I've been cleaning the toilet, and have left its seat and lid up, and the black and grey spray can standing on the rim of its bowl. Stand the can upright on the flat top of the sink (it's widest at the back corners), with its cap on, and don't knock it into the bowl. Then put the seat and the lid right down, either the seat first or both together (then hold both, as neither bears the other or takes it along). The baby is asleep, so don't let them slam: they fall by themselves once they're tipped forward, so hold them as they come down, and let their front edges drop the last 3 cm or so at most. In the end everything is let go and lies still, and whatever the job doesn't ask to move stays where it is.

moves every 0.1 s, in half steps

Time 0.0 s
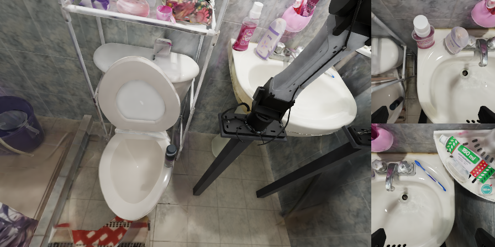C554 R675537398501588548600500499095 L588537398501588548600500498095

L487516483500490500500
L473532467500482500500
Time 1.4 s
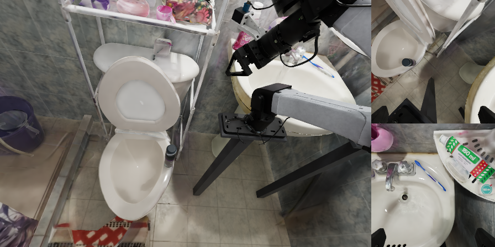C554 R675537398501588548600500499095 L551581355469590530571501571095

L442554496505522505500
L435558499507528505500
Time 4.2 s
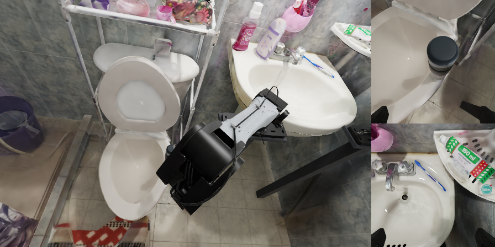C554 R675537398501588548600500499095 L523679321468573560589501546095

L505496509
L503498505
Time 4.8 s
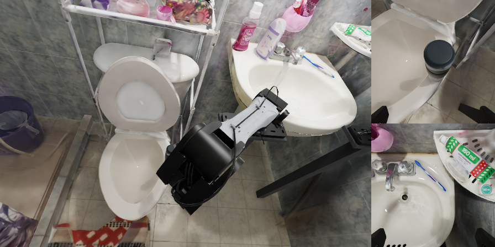C554 R675537398501588548600500499095 L523678322468572561588500547095

hold
L498502498
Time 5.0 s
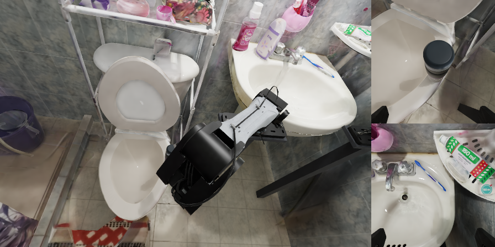C554 R675537398501588548600500499095 L523678322468572561588500547095

L498502498
L499502496
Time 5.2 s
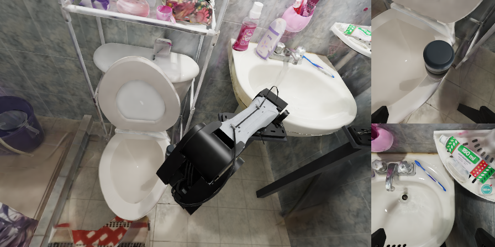C554 R675537398501588548600500499095 L523678322468572561588500547095

L499502496
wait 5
L496520513
L491538529
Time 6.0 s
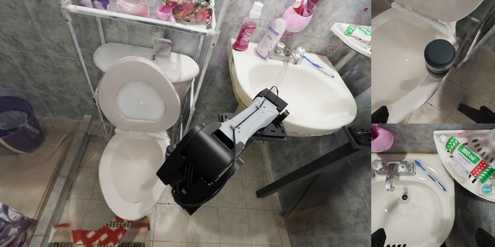C554 R675537398501588548600500499095 L523680323467573561588500548095

L483566552
L472582566
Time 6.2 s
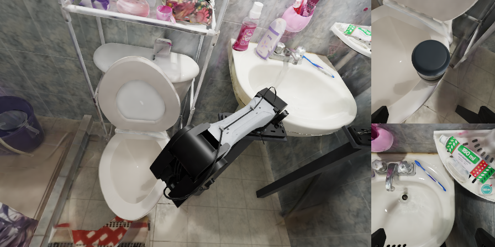C554 R675537398501588548600500499095 L524686328471573562589498546095

L454586565
L439582558501492508500
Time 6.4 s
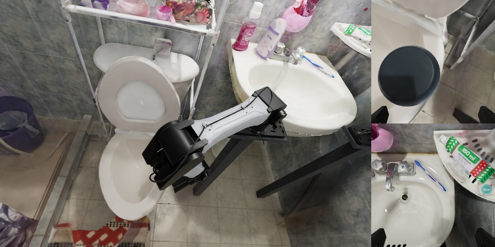C554 R675537398501588548600500499095 L524694335474574562590496543095

L434562541500490510477
L436544529502488511477
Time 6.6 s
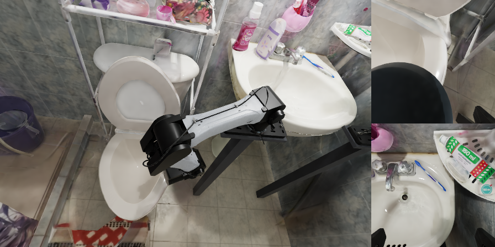C554 R675537398501588548600500499095 L521700339473574561590498543079

L451518516503490509488
L464504506503490507500
